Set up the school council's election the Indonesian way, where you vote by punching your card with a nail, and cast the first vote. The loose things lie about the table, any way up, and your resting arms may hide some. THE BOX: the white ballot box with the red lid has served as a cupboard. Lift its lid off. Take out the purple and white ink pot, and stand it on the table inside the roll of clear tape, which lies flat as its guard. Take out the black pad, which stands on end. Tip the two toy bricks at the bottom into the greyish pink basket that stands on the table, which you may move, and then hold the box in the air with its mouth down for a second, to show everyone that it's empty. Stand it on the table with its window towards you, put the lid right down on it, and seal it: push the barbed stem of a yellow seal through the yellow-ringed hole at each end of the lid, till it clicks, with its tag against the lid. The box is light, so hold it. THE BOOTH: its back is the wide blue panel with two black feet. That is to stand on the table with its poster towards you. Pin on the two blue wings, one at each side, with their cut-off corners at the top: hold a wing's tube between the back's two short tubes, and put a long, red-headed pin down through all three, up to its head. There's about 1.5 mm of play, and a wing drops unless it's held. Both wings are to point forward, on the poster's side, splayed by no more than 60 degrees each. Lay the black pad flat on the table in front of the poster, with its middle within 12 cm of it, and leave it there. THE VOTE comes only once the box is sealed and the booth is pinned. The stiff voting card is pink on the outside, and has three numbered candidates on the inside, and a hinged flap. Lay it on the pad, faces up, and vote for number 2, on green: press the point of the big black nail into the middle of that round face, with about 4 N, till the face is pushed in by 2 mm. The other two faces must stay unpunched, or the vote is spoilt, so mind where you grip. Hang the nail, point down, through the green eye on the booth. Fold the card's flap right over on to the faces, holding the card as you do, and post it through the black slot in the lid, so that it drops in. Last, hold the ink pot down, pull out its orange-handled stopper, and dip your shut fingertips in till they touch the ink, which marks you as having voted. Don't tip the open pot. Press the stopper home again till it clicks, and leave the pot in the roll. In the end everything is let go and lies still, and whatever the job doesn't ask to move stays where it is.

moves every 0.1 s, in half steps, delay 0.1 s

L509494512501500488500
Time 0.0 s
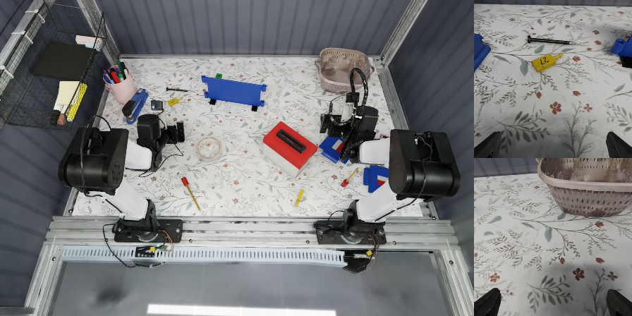C562 R581696397494549587599511501091 L435700395506549587600498494091

L515488523505500476500
L535470552507502448500
L552448579514504421500
L563426597515508399500
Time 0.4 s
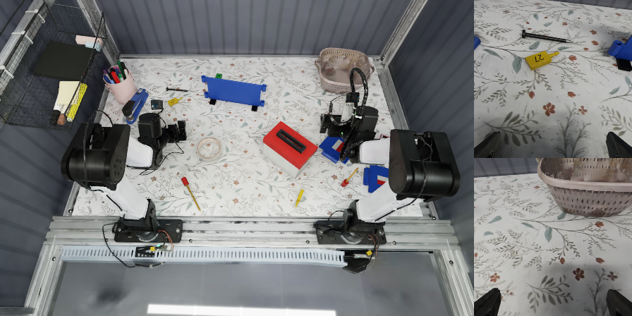C562 R581696397494549587599511501091 L437702396510550586599490494091

L567418597512512385500
L571418586504520380460
L572418576500528378460
L567424563490536380473
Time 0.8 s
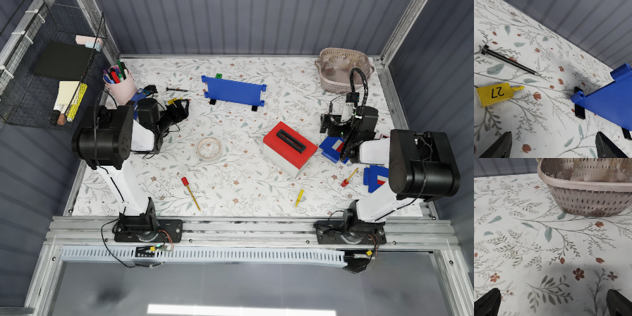C562 R581696397494549587599511501091 L445695413536535587578438493061

L563428551482544385492
L554436533474550393500
L549444520469554403500
L538458504472548425500
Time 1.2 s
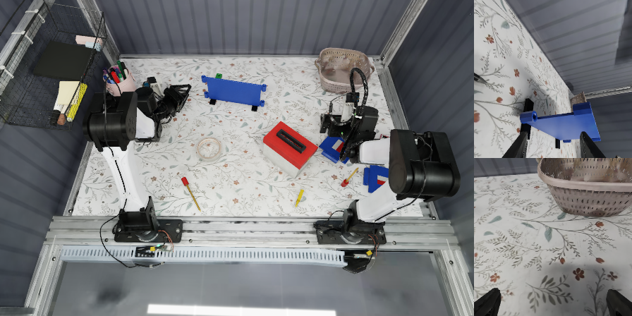C562 R581696397494549587599511501091 L452689424563516576532405493044

L530468494477542445500
L521472489488530467500
L511476489495520480500
L506480492501512490500
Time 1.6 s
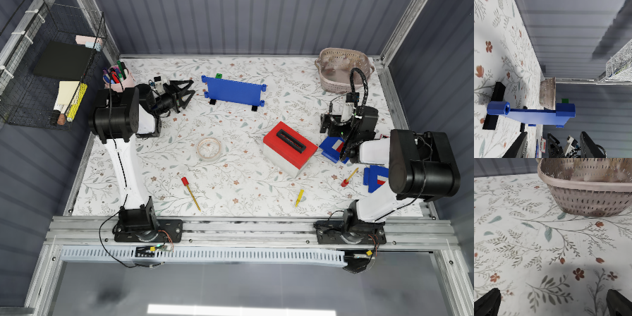C562 R581696397494549587599511501091 L456687425577505563504400503044

L502484496504506496500
L498486500506504498500
L498488502506502500500
L498488502506502500500
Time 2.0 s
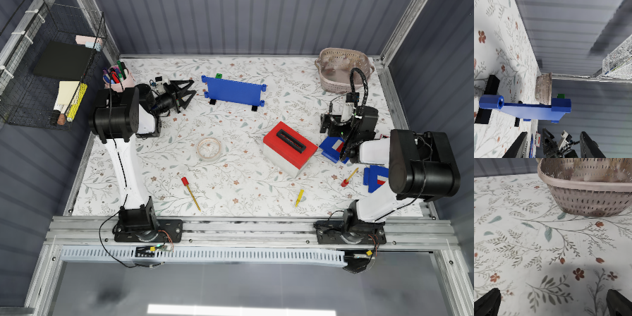C562 R581696397494549587599511501091 L457686424579504561501400505044

L498490502506502500500
L498490502506502500500
L498490502506502500500
L498490502506502500500
L498490502506502500500
L498490502506502500500
L498494502
hold
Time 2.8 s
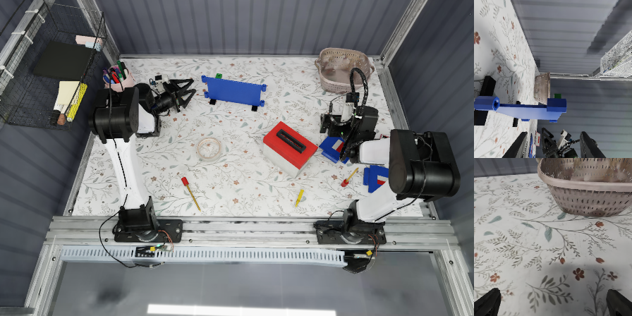C562 R581696397494549587599511501091 L457685424579503561501400503044

hold
hold
L506500506
L517498513
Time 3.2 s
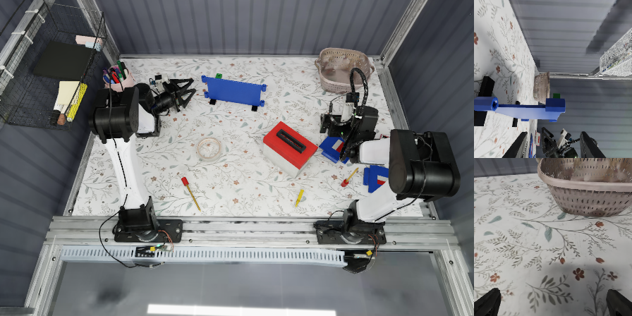C562 R581696397494549587599511501091 L457685424580502560501400502044

L527498521
L533502524500500500500
L537506522
L535512520
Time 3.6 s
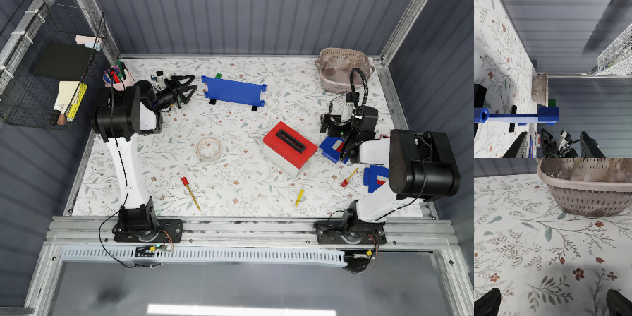C562 R581696397494549587599511501091 L459683427580500559501400498044

L523512515494496500500
L517514513494496502500
L517516513494496502500
L519518515496496502500
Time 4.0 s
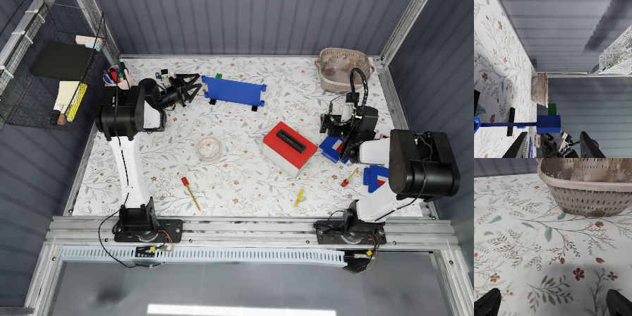C562 R581696397494549587599511501091 L462684429581500559501400499044

L519518515
L519518513
L517516511
L512512509
